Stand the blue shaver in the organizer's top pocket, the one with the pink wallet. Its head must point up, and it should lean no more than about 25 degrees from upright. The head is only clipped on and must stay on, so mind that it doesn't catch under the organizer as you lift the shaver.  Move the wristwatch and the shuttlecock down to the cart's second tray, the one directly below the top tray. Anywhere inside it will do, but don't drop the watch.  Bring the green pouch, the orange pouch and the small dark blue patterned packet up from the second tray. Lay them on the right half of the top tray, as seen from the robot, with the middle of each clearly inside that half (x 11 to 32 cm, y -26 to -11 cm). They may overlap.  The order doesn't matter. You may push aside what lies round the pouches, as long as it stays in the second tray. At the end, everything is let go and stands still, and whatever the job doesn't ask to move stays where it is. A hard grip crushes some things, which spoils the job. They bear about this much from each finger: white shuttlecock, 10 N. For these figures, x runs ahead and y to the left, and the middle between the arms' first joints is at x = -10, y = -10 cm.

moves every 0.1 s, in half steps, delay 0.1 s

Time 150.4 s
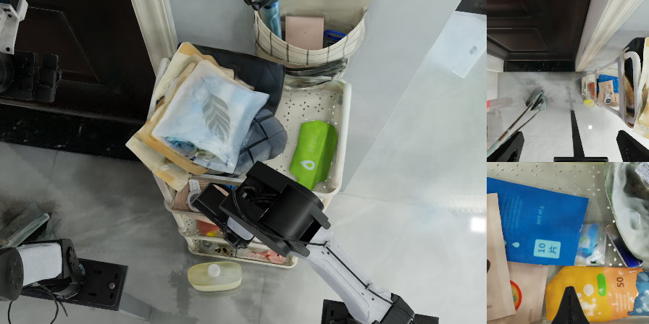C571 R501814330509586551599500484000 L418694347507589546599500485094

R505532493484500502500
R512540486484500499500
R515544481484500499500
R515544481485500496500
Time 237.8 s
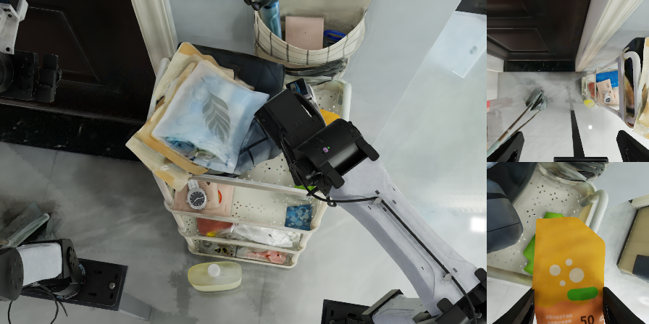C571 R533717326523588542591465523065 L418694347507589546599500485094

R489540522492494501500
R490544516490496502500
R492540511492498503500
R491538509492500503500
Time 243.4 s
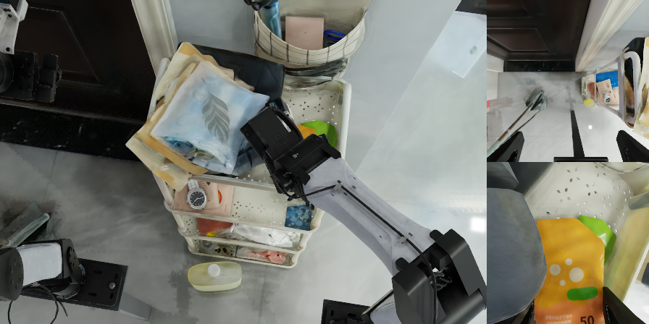C571 R527742330520589540590467527065 L418694347507589546599500485094

hold
hold
hold
hold
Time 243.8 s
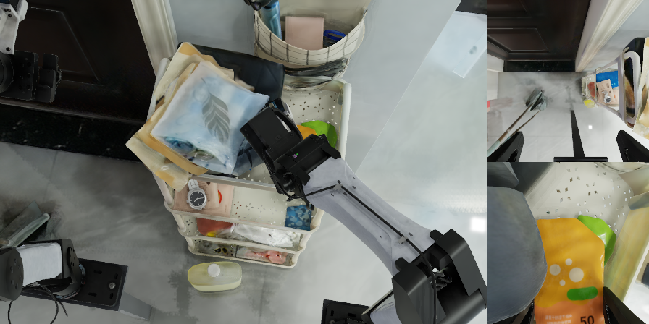C571 R527742330520589540590467528065 L418694347507589546599500485094

hold
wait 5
R502500498500500500514
R502500500500500500509
R504500499500502498505
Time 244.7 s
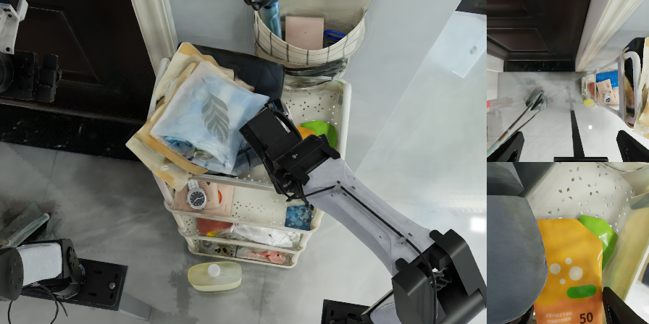C571 R527742329519589540590468528071 L418694347507589546599500485094

R510500500
R510500500
R508500501
R508500501
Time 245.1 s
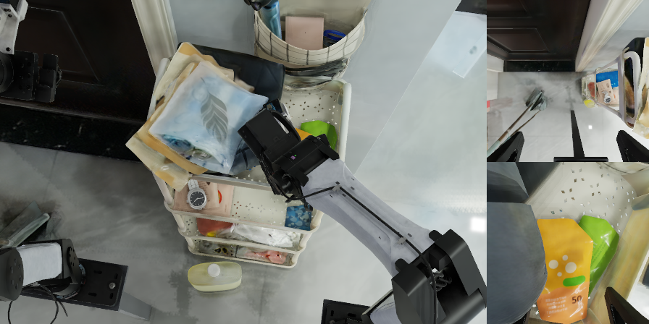C571 R526742329519589540590468528073 L418694347507589546599500485094

R508500501
R508500501
R508500501
R508500501
R508500501
R508500501
R508500501
R508500501
R508500501
R508500501
R508500501
R508500501
R508492497
R507484491
R508474489500502498494
R508464487500502498494
R506446489500500500488
R503432491502500502488
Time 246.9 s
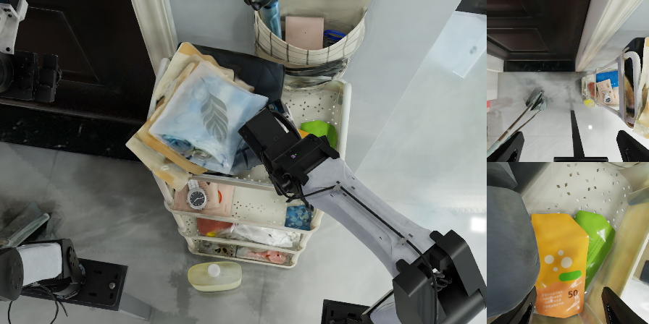C571 R528741328522590538590466527066 L418694347507589546599500485094

R499408494505498505488
R491392497507496509488
R479386481515500518488
R466388465518504527488
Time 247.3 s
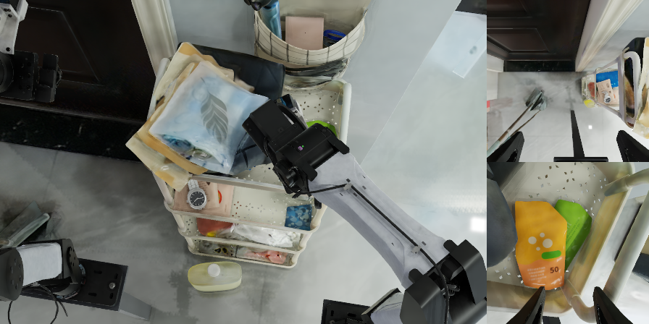C571 R532730325528590535589462526047 L418694347507589546599500485094

R453420443524512537488
R439448431527516546488
R440472451525514543488
R441486448523520545488
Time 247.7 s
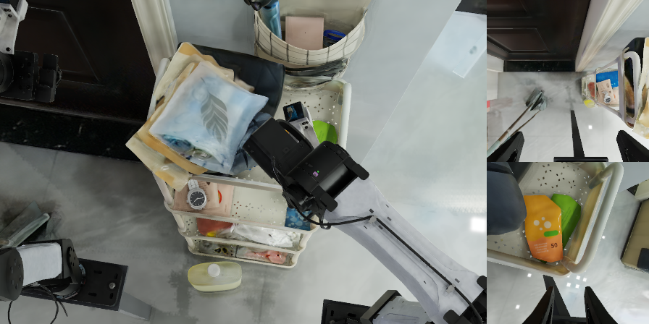C571 R531720315523589540593468518030 L418694347507589546599500485094

R435486447526524549488
R435486460523518545488
R436496455526520547490
R436512453526524549492
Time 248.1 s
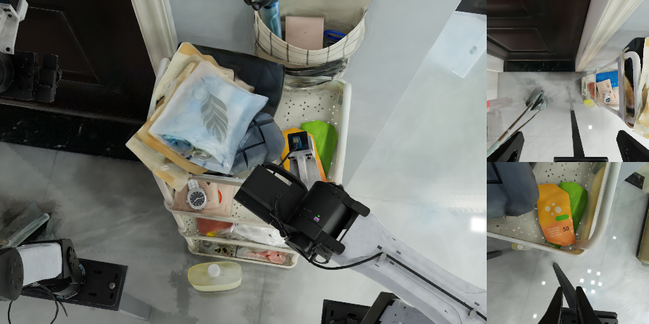C571 R528720305518587545597477506013 L418694347507589546599500485094

R436518453523520545495
R434532468521518543495
R435546484519518542500
R433566484518514538500
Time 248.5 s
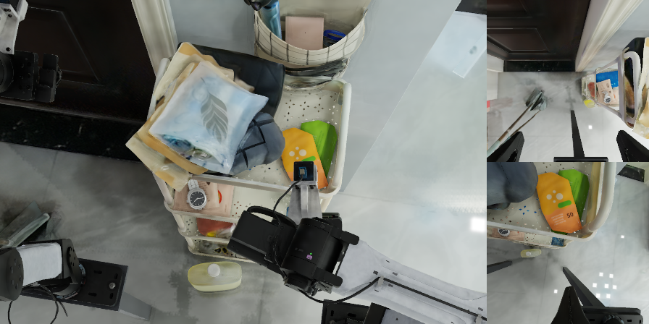C571 R527726297517585551599484495000 L418694347507589546599500485094

R432546490514508536500
R428548495514506536500
R427556499511506535500
R428576495509504529500
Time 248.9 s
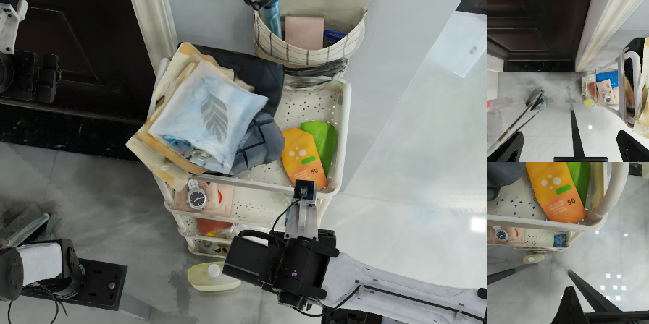C571 R526736295518582554598487487000 L418694347507589546599500485094

R431556497507500529500
R426556495507500531500
R424560494509500533500
R426578491508500527500
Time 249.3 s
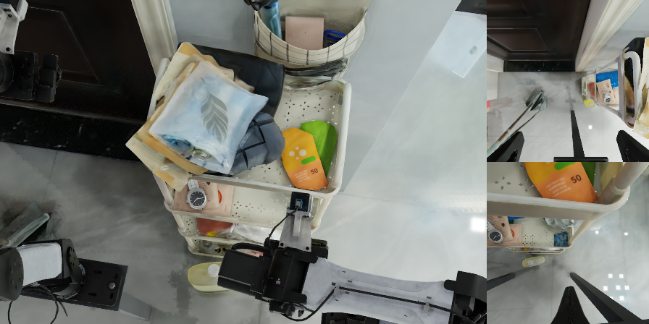C571 R524747294520581555598488483000 L418694347507589546599500485094

R430562493506500527500
R426560493505500532500
R424566494507500533500
R425582489507500529500
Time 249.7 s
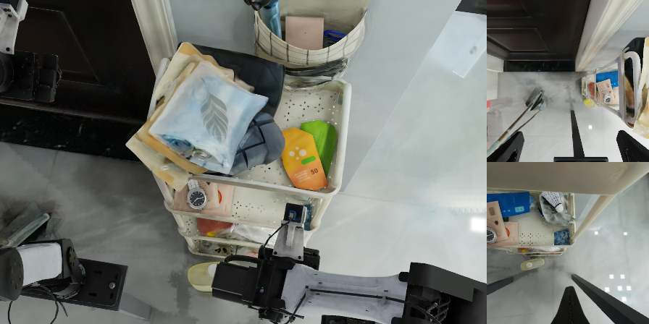C571 R523758293522580556597488479000 L418694347507589546599500485094

R430564491504498528500
R427562499505500530500
R428566507507500531500
R433586509506500525500
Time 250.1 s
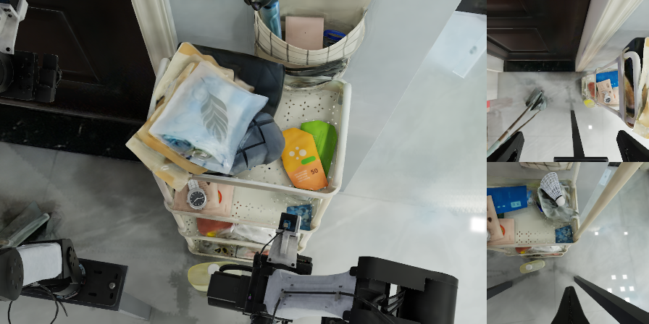C571 R521769293523578558597488477000 L418694347507589546599500485094

R438566506504498526500
R435556524506498525500
R438554544508500525500
R446566557509500519500
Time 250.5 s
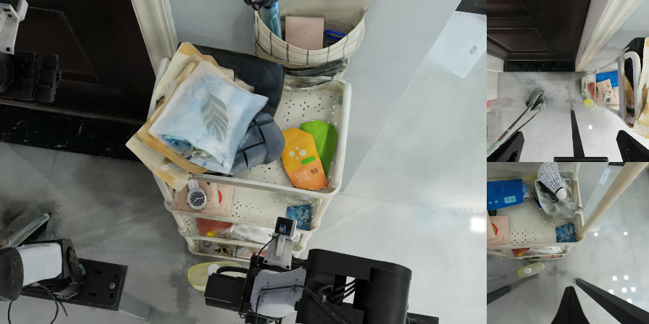C571 R521779295526577559596488473000 L418694347507589546599500485094

R444550543507494519500
R437542552509490521500
R436538567509490521500
R448550581510492515500
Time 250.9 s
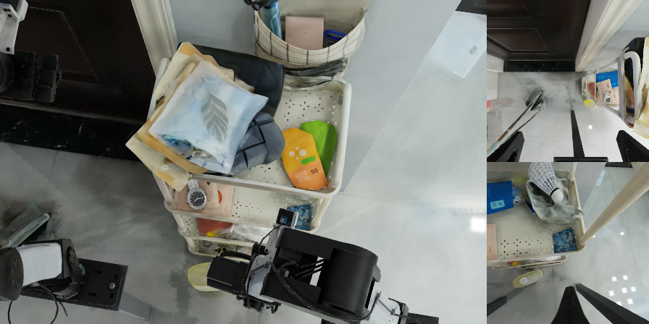C571 R523788301530575559594487469000 L418694347507589546599500485094

R445536561509490517500
R443538560509486519500
R445542565507488519500
R453546562505488517500
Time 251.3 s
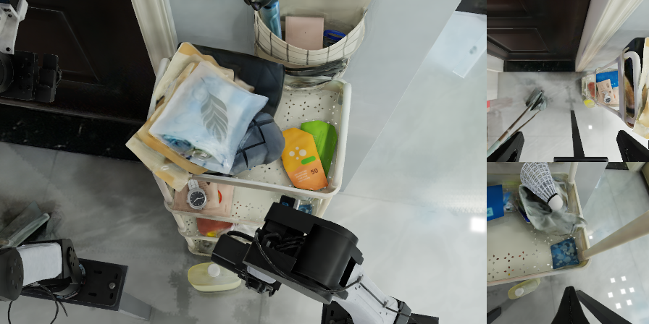C571 R525794310533574559593485467000 L418694347507589546599500485094

R462552565503490520500
R459552561503488522500
R451542550504488524500
R449542547502488524500
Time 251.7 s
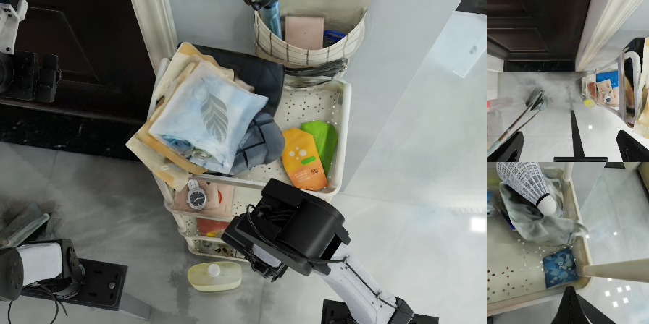C571 R530803316537574557592481465000 L418694347507589546599500485094

R444538545502486526500
R446540545500486526500
R452538540500488526500
R442524533502486526500
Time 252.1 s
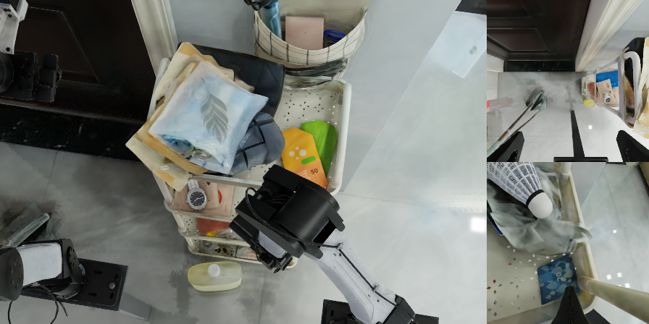C571 R533808320537575555591481464000 L418694347507589546599500485094

R438520532504486526500
R438518532506486523500
R444522531504488524500
R448522530503488522500
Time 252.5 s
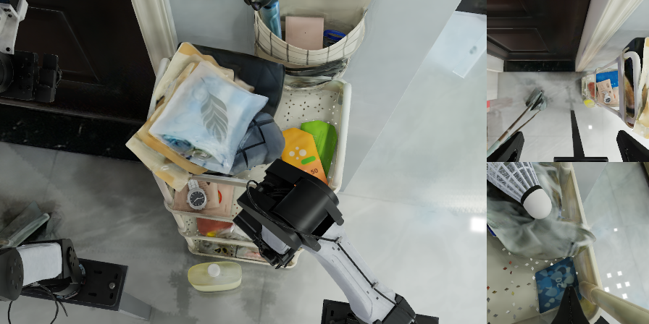C571 R534811321536576554592481465000 L418694347507589546599500485094

R448520530503488522500
R446520533503488522500
R444516529506488523500
R444512527506488523500
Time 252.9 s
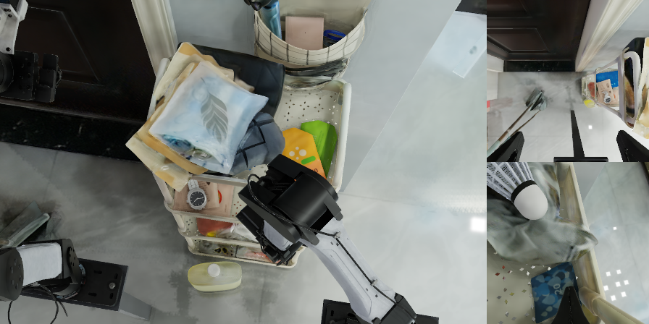C571 R535813323536577552592481465000 L418694347507589546599500485094

R444508527506488523500
R444506527508488523500
R444506527508488523500
R444504527508488523500
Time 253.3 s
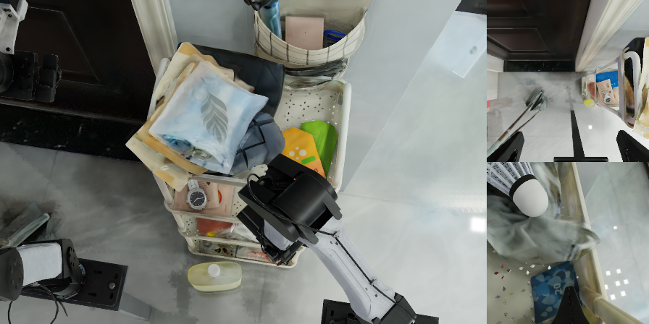C571 R534814322535578552592481466000 L418694347507589546599500485094

R448502528509490521500
R450500528509492519500
R457500523509494517500
R470500515506496513500
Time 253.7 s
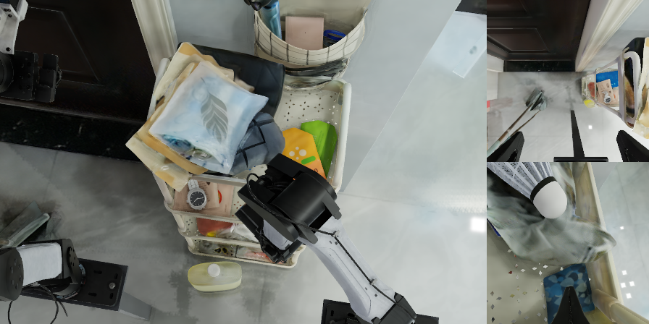C571 R531815325530579554594486468000 L418694347507589546599500485094

R483500507505498507500
R492500501
hold
hold
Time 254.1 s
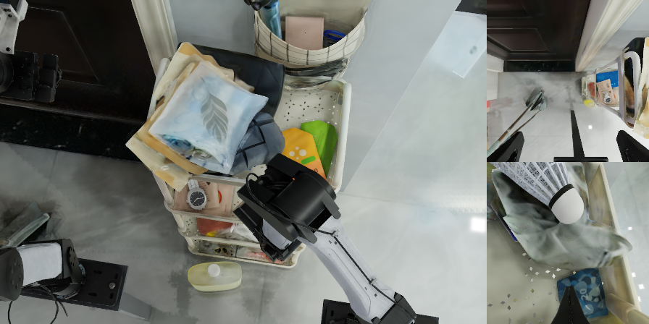C571 R528815326526579556595491469000 L418694347507589546599500485094

hold
hold
hold
hold
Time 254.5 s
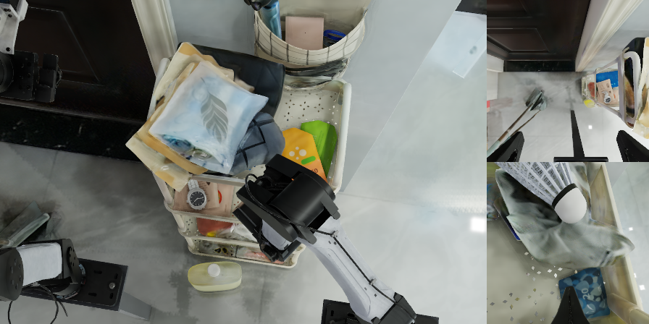C571 R528815326525579556595491469000 L418694347507589546599500485094

R504498499
R504510497496502501500
R503520495494504501500
R503526495492504501500
R500526498492504501500
R498522500492504503500
R498520500492502503500
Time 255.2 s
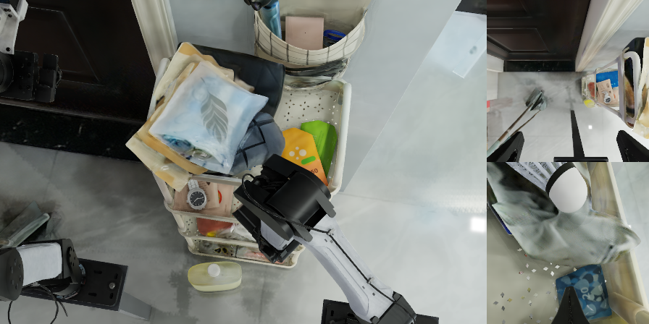C571 R528818325526580554594490469000 L418694347507589546599500485094

R499520496490502504500
R502524490490500504500
R504524487488500502500
R504522485490500502500
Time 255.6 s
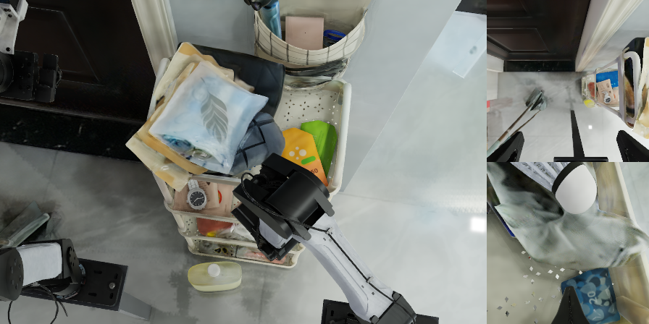C571 R527819326525580554594492468000 L418694347507589546599500485094

R506520485488500500500
R507520483488500500500
R507520483488500500500
R507520483488500500500
R507518483488498500500
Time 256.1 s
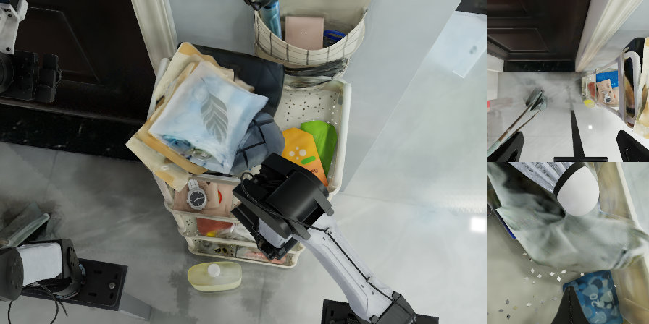C571 R527819327525580555594492467000 L418694347507589546599500485094

R507516481488498500500
R509514480490498500500
R509514480490498500500
R507514481490498500500
R505514483490498500500
R505514483490498500500
R507514481490498500500
R507514481490498500500
R507514481490498500500
R507514483490498500500
R507514483490498500500
R507514483490498500500
R505514483490498500500
R504504485494498499500
R502496490498496498500
R499486494502496498506
R496478501506496499506
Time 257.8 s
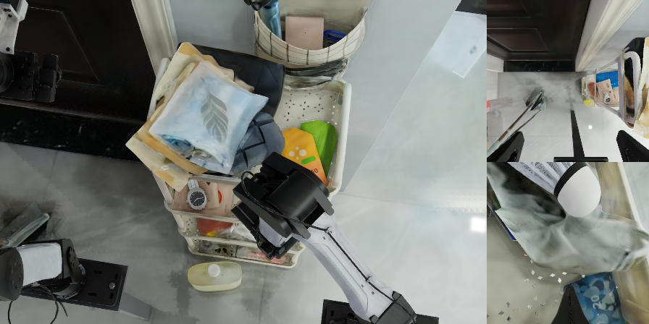C571 R527820327525580555594493467000 L418694347507589546599500485094

R480476503505486505540
R465474510504478510539
R446474517503470518540
R431476523501466522539
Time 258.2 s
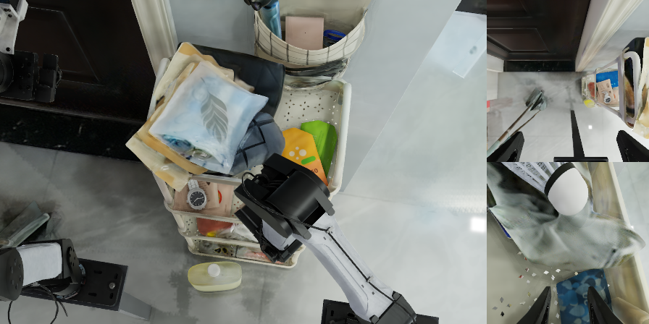C571 R528819326524579556595493470043 L418694347507589546599500485094

R437478522501470520529
R449484520500478514528
R456490519500484510518
R466490517499488508510
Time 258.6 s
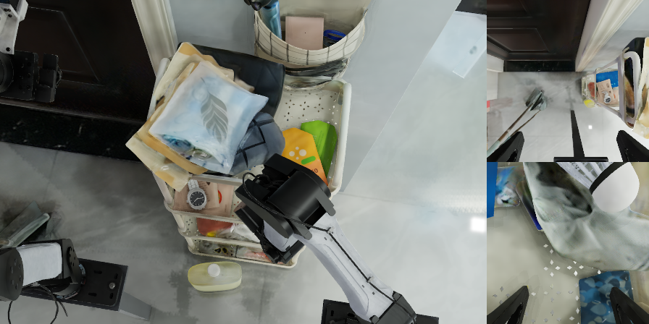C571 R522819327512582556598499480088 L418694347507589546599500485094

R474490514501490506500
R481488511503494504500
R485494510500494502500
R485500510498494502500
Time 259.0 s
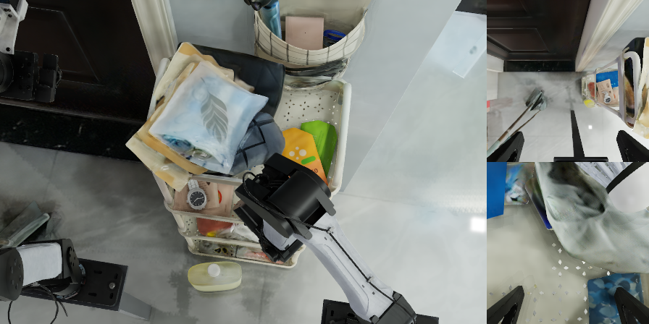C571 R520819327509583555598501482093 L418694347507589546599500485094

R487502510498494502500
R491504509
R495508505
R496510501496496501500
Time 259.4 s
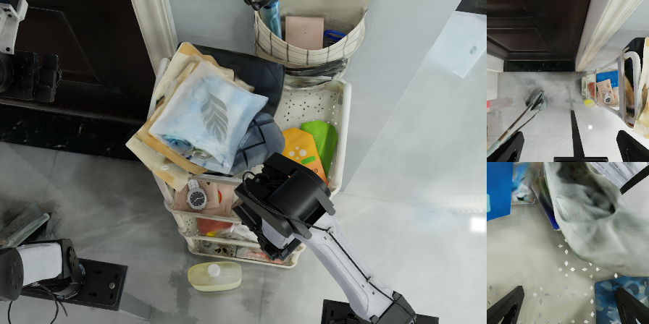C571 R518820328507584555599503483093 L418694347507589546599500485094

R497510494494496501500
R501510492494498499500
R501508492
R501508494
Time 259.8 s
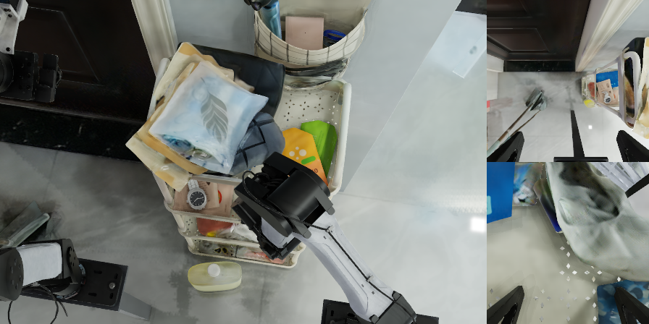C571 R518820329507583555599503484093 L418694347507589546599500485094

R501506494
R503506493
R501506494
R503506493
R501506494
R503504493
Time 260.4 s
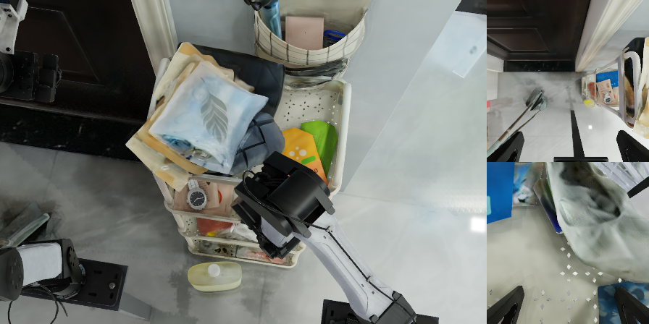C571 R518821329507583555599503483093 L418694347507589546599500485094

R503504493
R503504493
R503504493
R501504494
R503504493
R503504493
R503504493
R503504493
R497504496498498500495
R490504498498498502495
R484502500499498504488
R480500503501498506488
